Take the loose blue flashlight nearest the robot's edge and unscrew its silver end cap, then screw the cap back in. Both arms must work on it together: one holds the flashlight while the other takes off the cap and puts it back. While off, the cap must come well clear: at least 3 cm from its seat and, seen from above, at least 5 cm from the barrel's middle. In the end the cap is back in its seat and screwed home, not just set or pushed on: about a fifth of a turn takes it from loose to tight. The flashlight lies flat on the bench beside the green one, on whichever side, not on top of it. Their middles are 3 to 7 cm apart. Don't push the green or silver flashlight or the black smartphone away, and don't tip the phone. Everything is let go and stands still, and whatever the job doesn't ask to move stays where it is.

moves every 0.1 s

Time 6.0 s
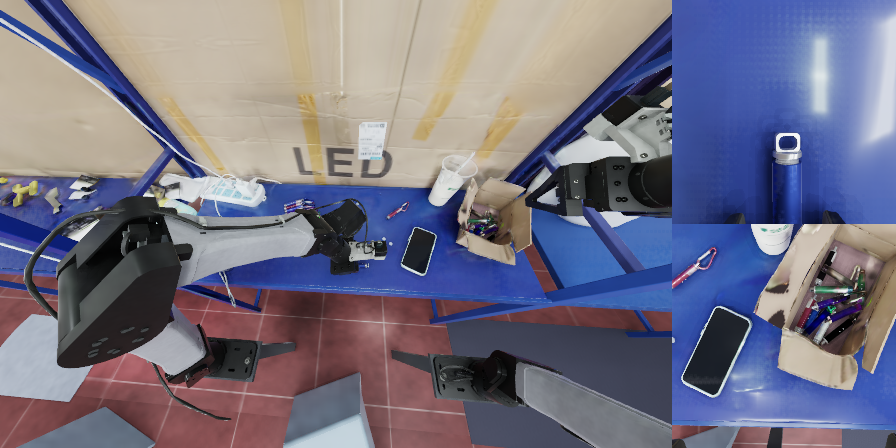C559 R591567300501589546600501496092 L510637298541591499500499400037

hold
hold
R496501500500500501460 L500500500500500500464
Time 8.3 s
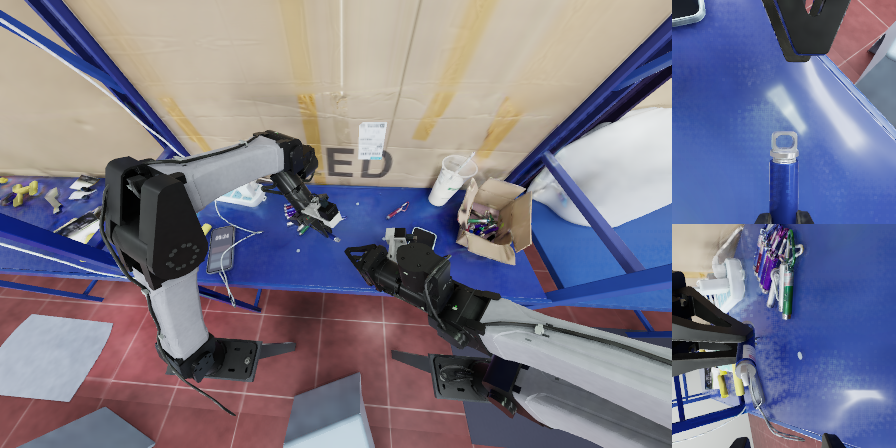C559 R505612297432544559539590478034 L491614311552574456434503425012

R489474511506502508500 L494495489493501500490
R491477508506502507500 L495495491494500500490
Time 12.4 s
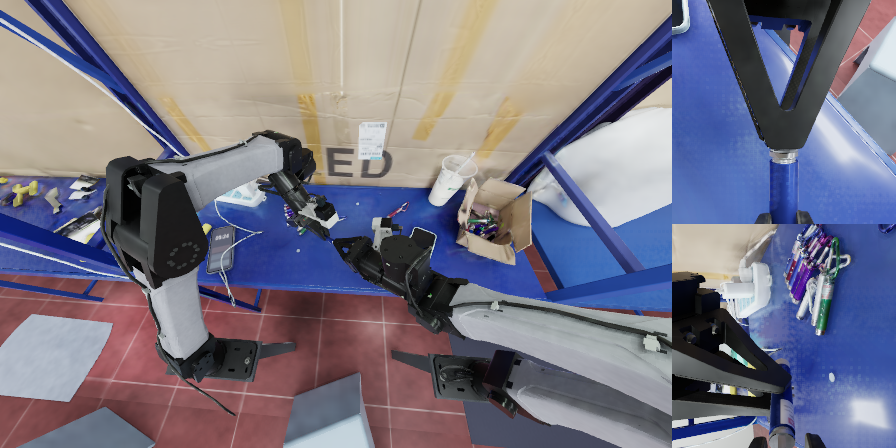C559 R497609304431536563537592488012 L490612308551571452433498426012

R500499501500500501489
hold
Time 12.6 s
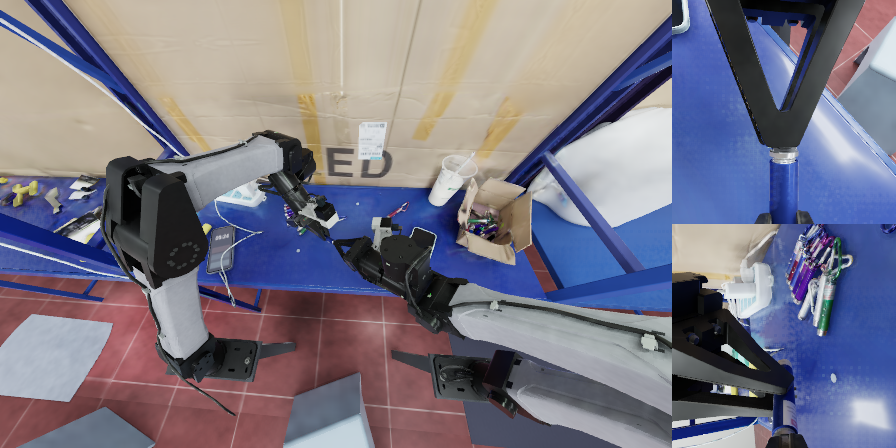C559 R497609304431536563537592488005 L490613308551571452433498426012

hold
hold
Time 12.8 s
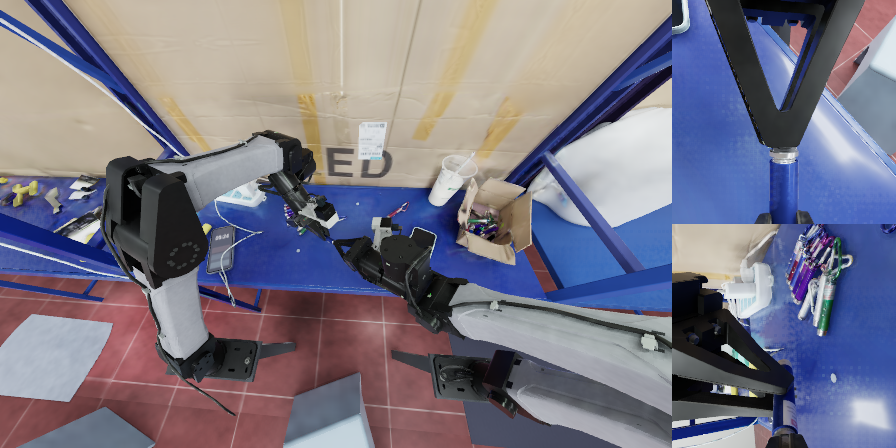C559 R497609304431536563537592488005 L490613308551571452433498426012

R500500500500500500495
R500500500500500500495
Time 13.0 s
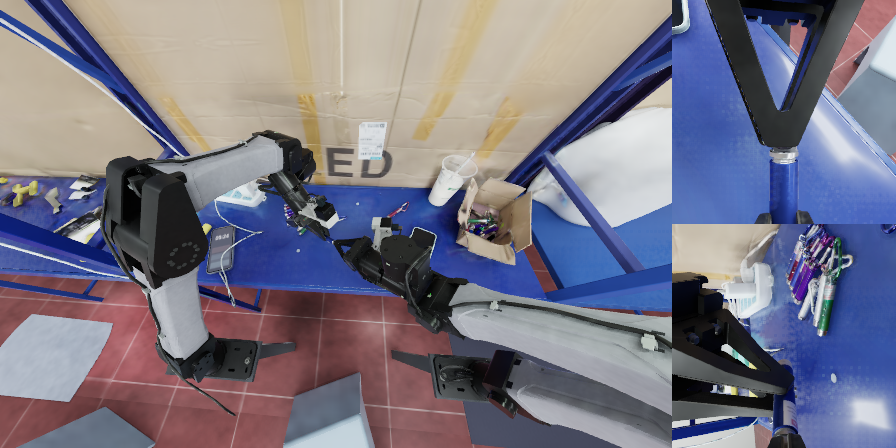C559 R497609304431536563537592488003 L490613308551571452433498426012

hold
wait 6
R500500500505498496497
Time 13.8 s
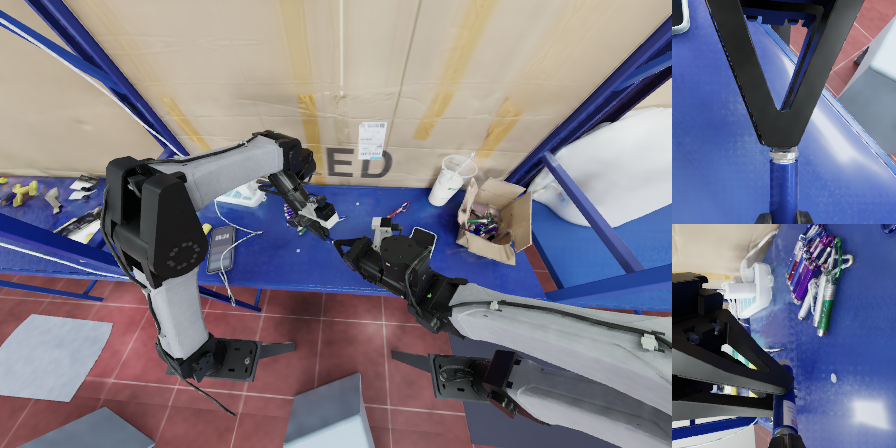C559 R497609304431536563537592488003 L490613308551571452433498426012

R500500500510495491497
R500499500525488478497
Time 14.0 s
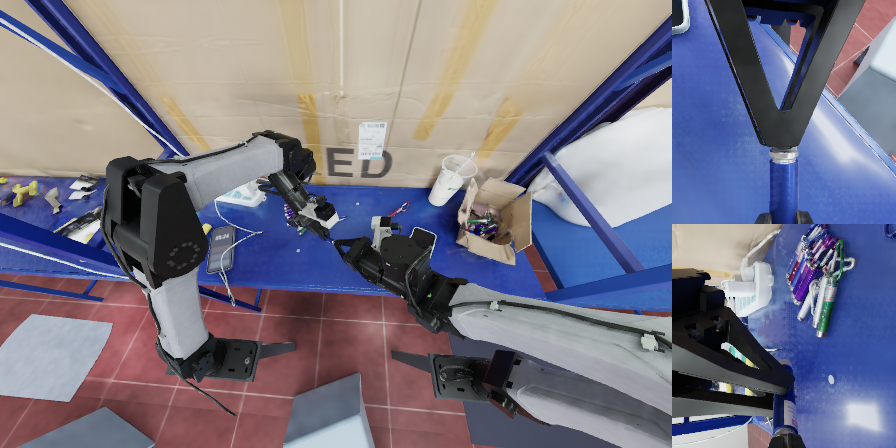C559 R497609304431536563542591494003 L490613308551571452433498426012

R500499500538482466497
R499499500548477457497
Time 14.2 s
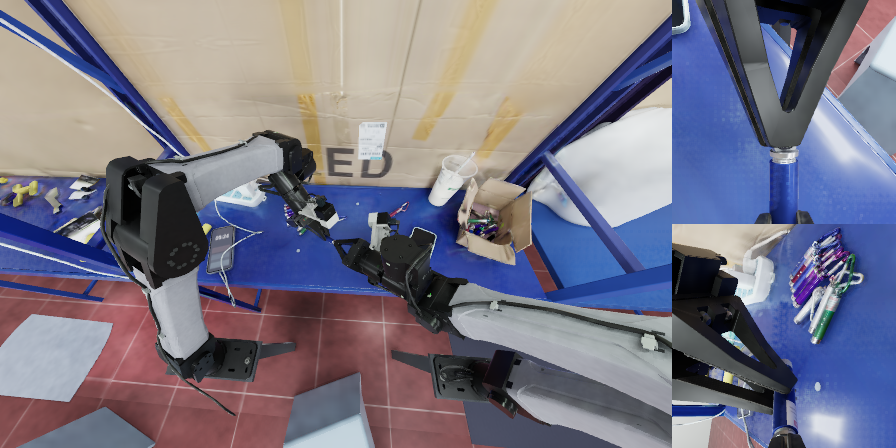C559 R497609304431536563555582514003 L490613309551571452433498426012

R499498499554474452497
R499498499556473449497
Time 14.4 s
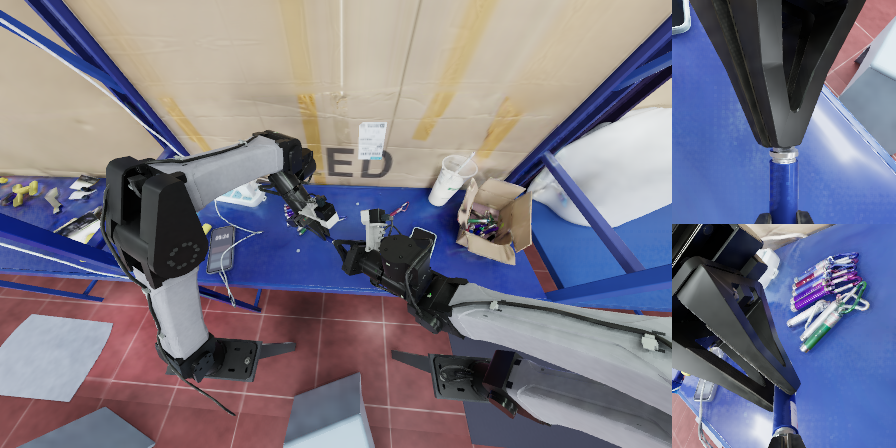C559 R496609304431535563568561540003 L490613309551571452433499426012

R499498499558472448497
R499499499551476454497
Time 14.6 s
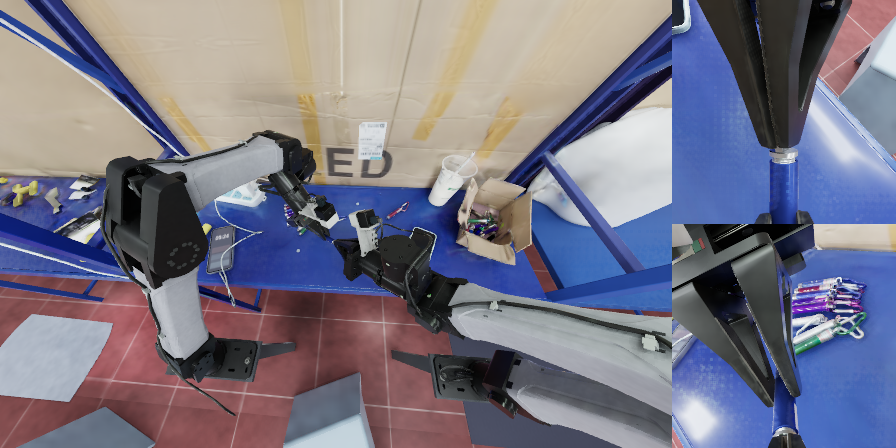C559 R496608304431535563572530562003 L490613309551571452433499426012

R500499499543479461497
R502498498529486474497
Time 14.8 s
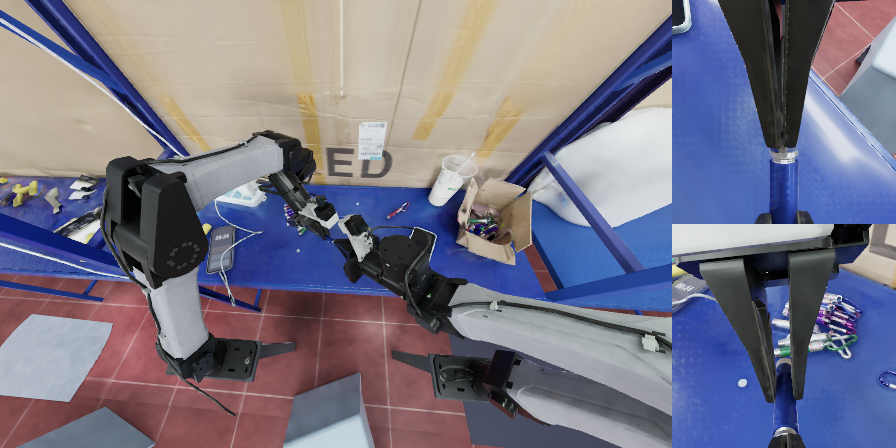C559 R496608304431535563568504573003 L490613309552571452433499426012

R504497497517492484497
R512493489509496491497
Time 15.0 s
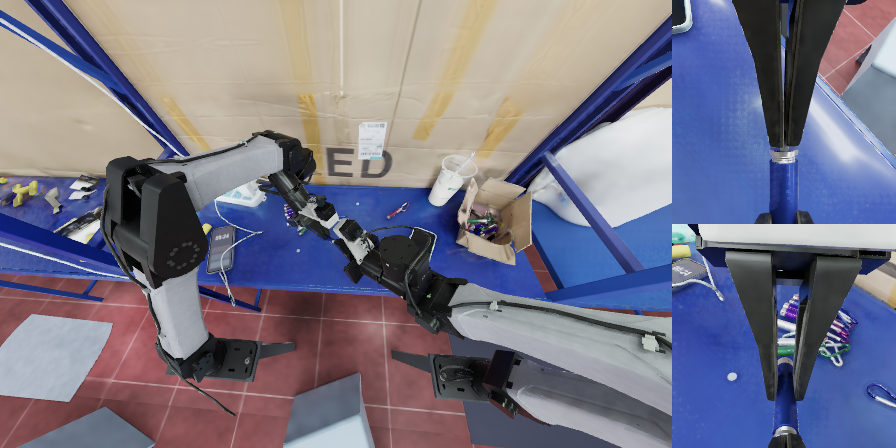C559 R496608304431535563565493576003 L490613309552571452433499426012

R521489482505498495497
R528487476503499497497
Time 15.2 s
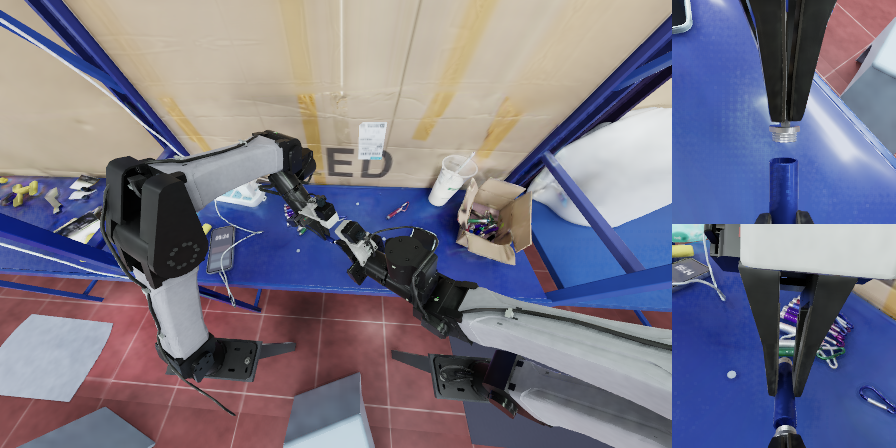C559 R498604301430533563564490576003 L490613309552571452433499426012

R530491473
R524504479497500496497
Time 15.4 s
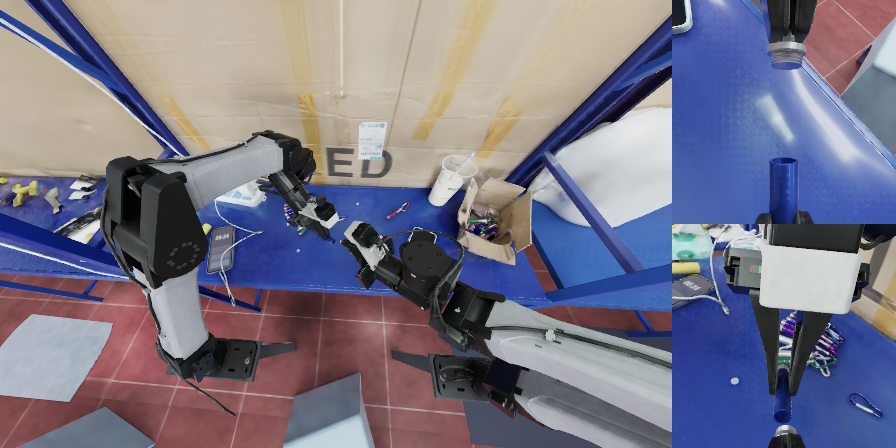C559 R501600299429529564564488576003 L490613309552571452433499426012

R518514485495501494497
R512520490495501494497
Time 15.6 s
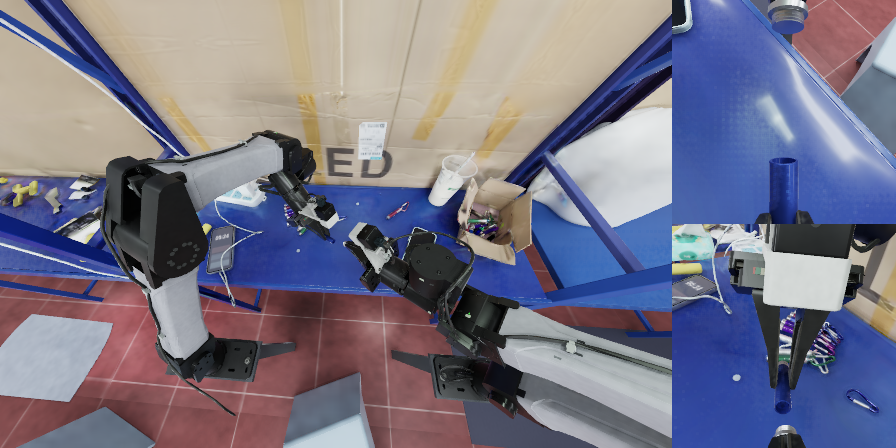C559 R503599297429530564564488576003 L490613309552571452433499426012

R510520492495501494497
R504519498496501496497
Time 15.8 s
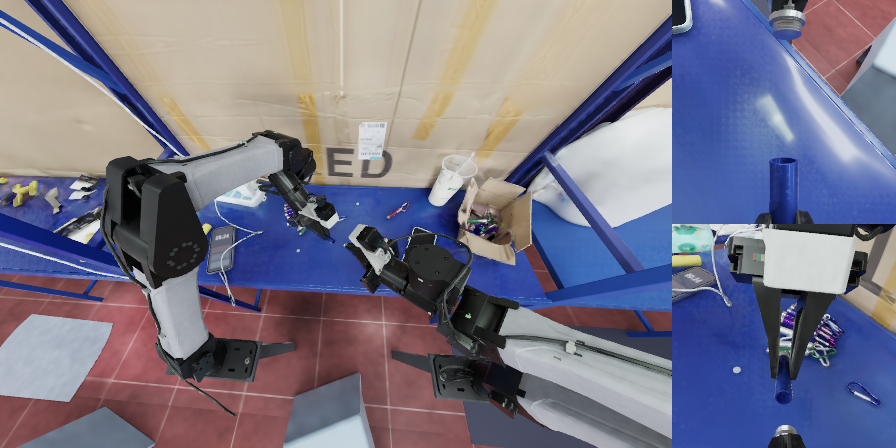C559 R503600297429531564564488576003 L490613309552571452433499426012

R498519503497501497497
R491521509498501497497
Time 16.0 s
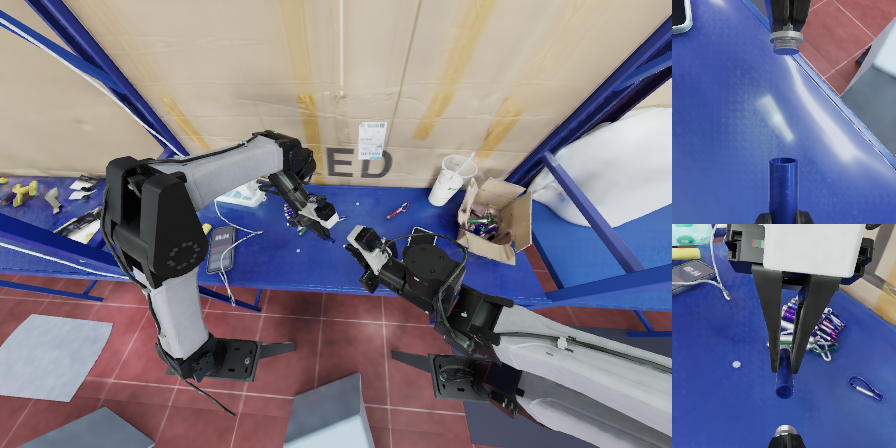C559 R503604297430534563563489577003 L490613309552571452433499426012

R485517515
R485505514
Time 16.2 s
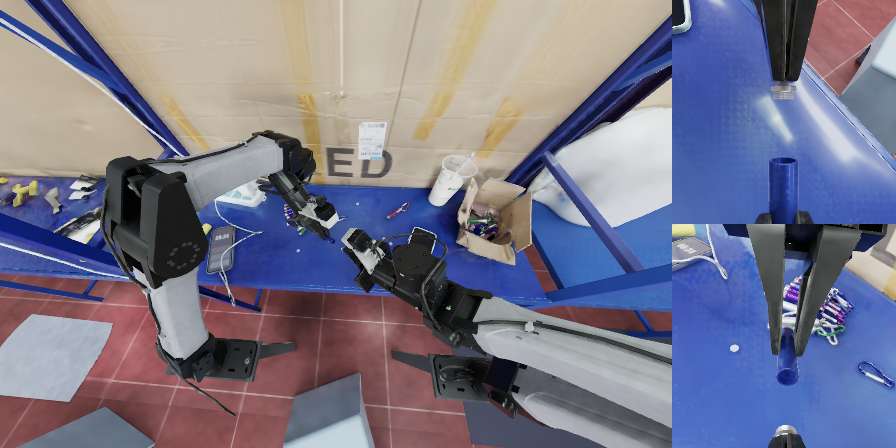C559 R501609299432539562563489577003 L490613309551571452433499426012

R488493512504500504497
R493489507504500504497
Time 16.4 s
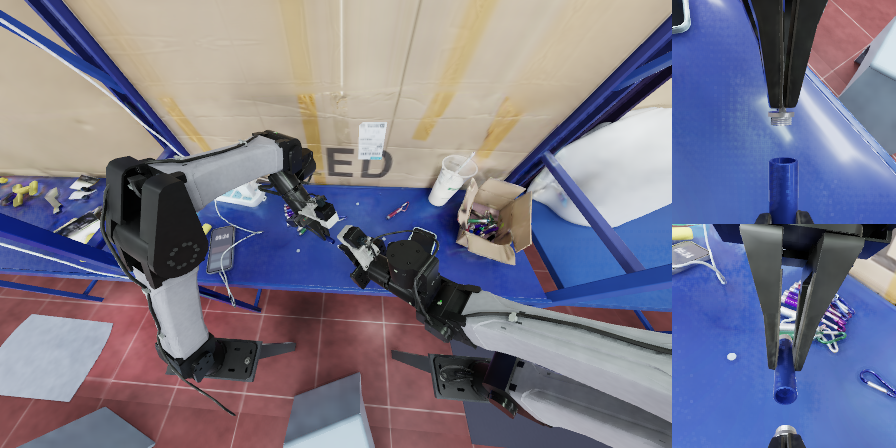C559 R499609301431537562563489577003 L490613309551571452433498426012

R496491503503500503497
R498493502
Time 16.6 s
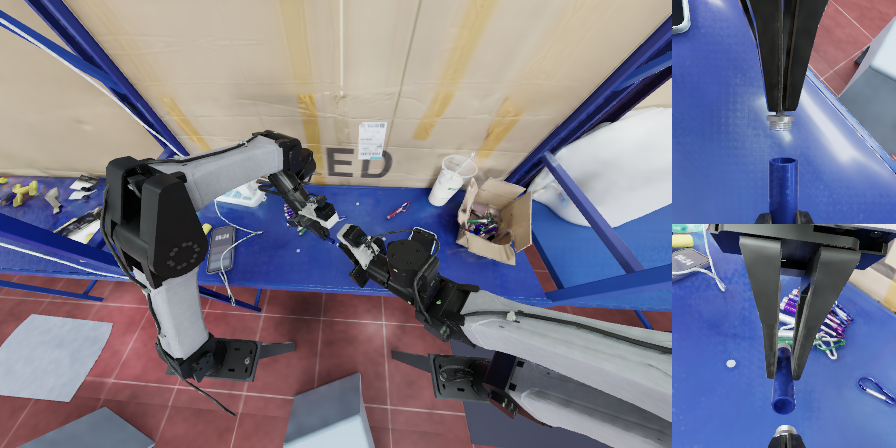C559 R499608301431535563563488576003 L490613309551571452433498426012

R499495501
R499497501
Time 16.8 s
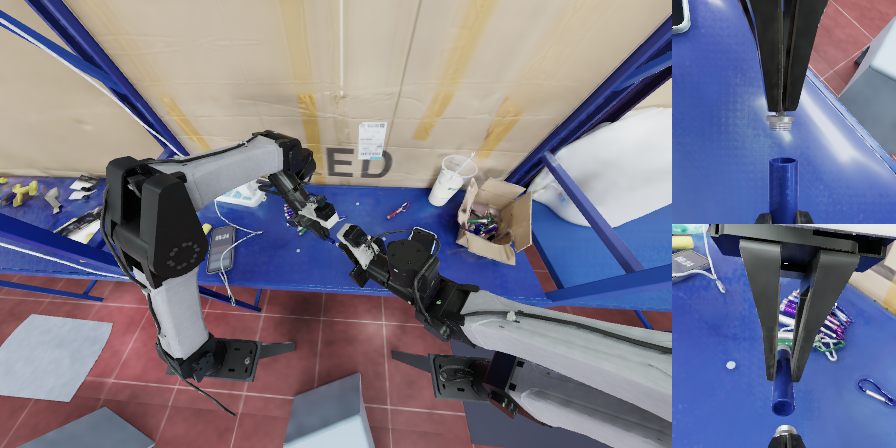C559 R499608301431535563563488576003 L490613309551571452433498426012

R499497501
R499497501
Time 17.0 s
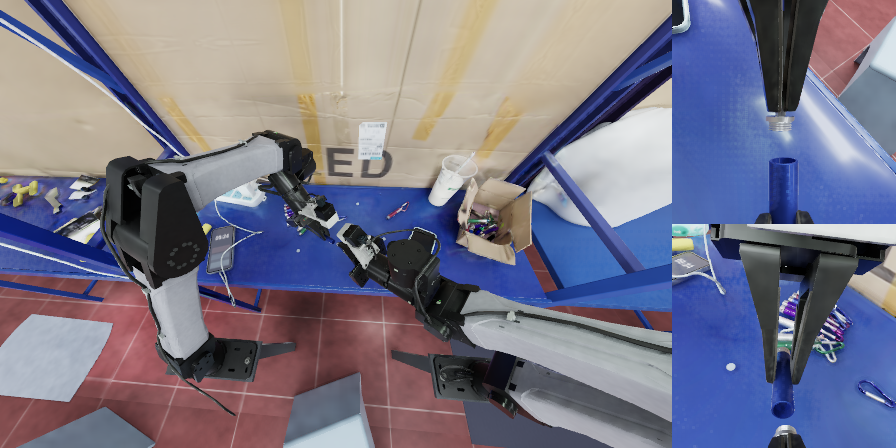C559 R499607301431535563564488576003 L490613309551571452433498426012

hold
hold
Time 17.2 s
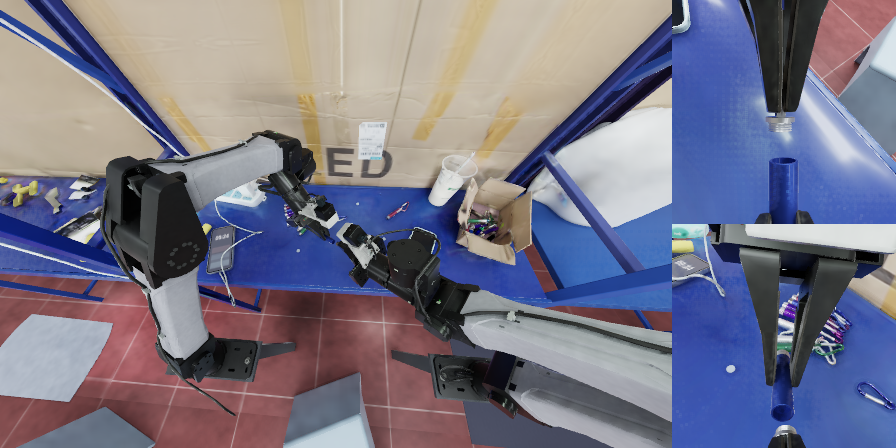C559 R499607301430534563564488576003 L490613309551571452433498426012

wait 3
R498501501
R497503502
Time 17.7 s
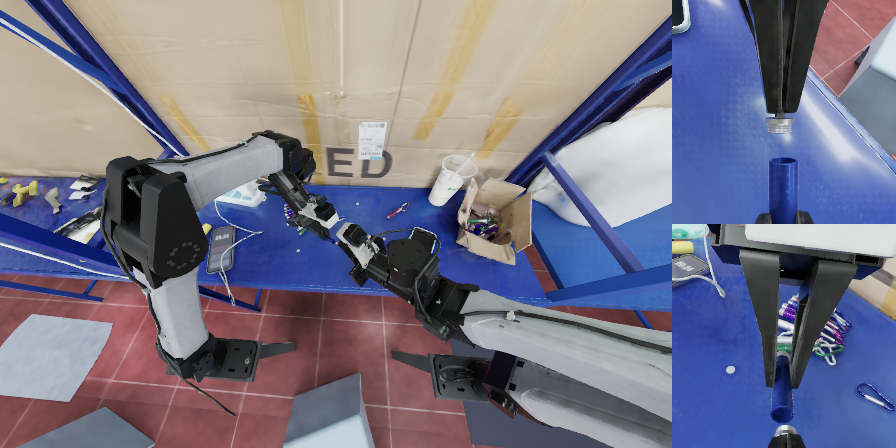C559 R498607302430534563564488576003 L490613309551571452433498426012

R495503504
R494504505499500499497
